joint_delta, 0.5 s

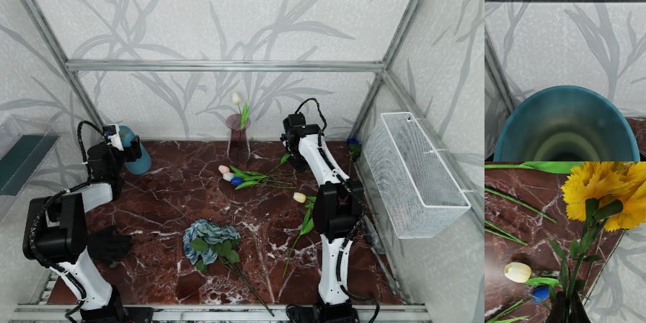R joints 9 122 115 -68 24 -26, 477 -301 151, 28 -36 -89, 46 -76 46, 3. L joints 8 106 60 40 5 1, 544 366 215, 99 5 -10, 5 -100 0, 80. Camera -115 -63 885, 64 0 -77, 0 -100 0

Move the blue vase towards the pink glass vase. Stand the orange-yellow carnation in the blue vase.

R500500500500500500497 L420478470498480499459
